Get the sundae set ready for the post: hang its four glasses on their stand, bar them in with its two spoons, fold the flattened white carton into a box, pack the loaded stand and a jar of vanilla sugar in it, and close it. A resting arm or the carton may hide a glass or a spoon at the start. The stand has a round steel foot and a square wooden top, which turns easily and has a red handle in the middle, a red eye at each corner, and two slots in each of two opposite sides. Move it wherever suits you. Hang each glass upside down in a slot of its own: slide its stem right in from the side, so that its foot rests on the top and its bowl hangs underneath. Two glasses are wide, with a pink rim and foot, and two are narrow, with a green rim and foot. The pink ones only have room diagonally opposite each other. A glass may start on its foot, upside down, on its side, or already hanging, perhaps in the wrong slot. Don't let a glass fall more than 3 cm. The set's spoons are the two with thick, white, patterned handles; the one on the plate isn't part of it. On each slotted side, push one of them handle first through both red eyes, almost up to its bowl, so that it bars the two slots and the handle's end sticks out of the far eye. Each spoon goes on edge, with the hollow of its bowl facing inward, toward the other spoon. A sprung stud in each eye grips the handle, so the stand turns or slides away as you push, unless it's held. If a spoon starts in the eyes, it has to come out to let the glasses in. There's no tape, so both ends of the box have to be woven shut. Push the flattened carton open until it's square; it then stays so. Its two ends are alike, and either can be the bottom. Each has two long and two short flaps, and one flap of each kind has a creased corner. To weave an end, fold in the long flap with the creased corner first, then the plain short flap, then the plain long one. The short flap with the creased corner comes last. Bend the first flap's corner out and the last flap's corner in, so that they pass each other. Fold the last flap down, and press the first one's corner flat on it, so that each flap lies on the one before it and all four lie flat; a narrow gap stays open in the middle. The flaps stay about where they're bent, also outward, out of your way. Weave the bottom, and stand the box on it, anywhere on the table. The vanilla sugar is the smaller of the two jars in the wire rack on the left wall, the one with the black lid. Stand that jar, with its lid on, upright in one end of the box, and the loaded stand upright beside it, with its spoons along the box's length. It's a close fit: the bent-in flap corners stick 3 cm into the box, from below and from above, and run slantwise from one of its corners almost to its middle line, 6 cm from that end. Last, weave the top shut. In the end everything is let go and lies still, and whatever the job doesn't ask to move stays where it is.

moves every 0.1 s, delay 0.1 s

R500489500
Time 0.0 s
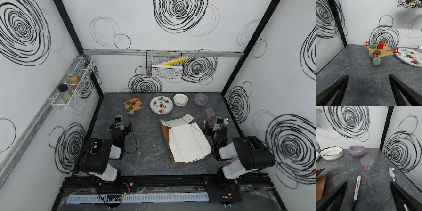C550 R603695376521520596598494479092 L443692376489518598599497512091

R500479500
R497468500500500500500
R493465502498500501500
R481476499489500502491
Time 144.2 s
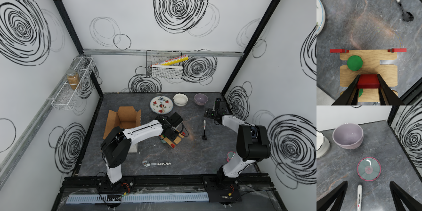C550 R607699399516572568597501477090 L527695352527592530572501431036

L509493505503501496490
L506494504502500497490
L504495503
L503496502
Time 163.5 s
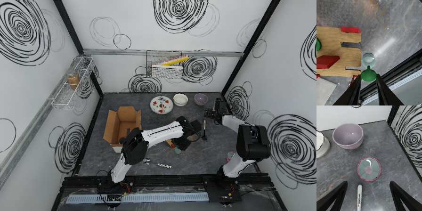C550 R607699399516572568597501477091 L536696332503600505571501430034

L492499511
L492499512
L491499511
L490499513
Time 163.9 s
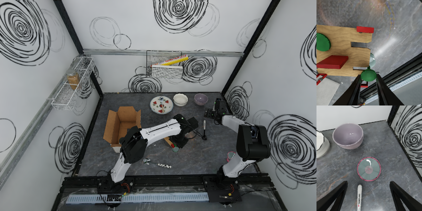C550 R607699399516572568597501477091 L532696336502600504572502431034

L489499514
L490500514
L491502513
L495506509
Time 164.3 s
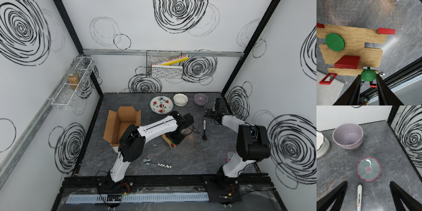C550 R607699399516572568597501477091 L528696341501600504572502431034

L499509505
L502507502
L503504501
L504501502
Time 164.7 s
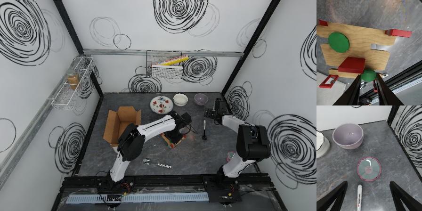C550 R607699399516572568597501477091 L526698342501600504571502430034

L503501501
L503501501
L503501501
L503501501
L502501501
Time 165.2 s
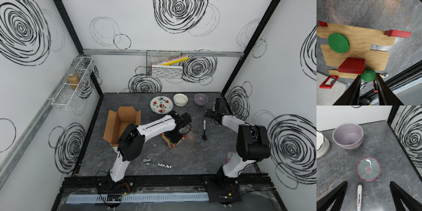C550 R607699399516572568597501477091 L527698342501600504571502430034

L502501500
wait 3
R502506505
R504511511
R506519519
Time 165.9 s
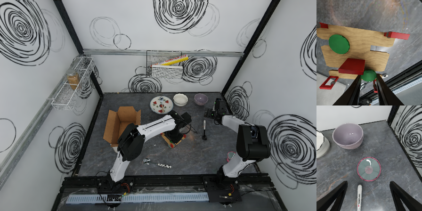C550 R607700400516572567597500477091 L527698342502600504571501430034

R507522525
R506516527
R505509525504499500500
R504503522504498500500
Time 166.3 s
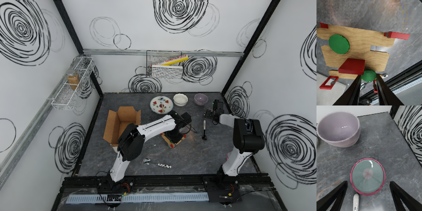C550 R609709405516575565597500476091 L527698342502600504571501430034

R504501520504499500500
R503499515503499500500
R501499510503499500500
R501498507
